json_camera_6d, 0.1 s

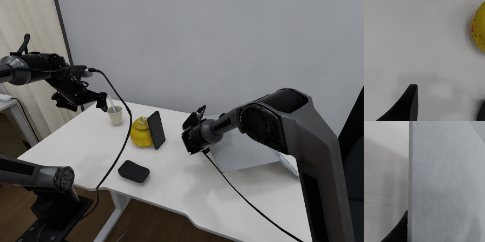R 136 41 721, 47 -5 88, 59 -72 -36, 100. L -313 -46 673, 2 40 92, 100 1 -3, 99. Camera 620, 0 -82 -58
{"right": {"position": [0.136, 0.041, 0.721], "rotation": [-0.653, -0.690, 0.313, 0.592, -0.722, -0.358], "gripper": 0.100}, "left": {"position": [-0.313, -0.046, 0.673], "rotation": [0.025, -0.918, 0.395, 0.999, 0.014, -0.032], "gripper": 0.099}}

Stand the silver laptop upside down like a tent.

{"right": {"position": [0.133, 0.056, 0.737], "rotation": [-0.614, -0.734, 0.288, 0.618, -0.675, -0.402], "gripper": 0.099}, "left": {"position": [-0.313, -0.046, 0.673], "rotation": [0.027, -0.918, 0.396, 0.999, 0.015, -0.033], "gripper": 0.100}}
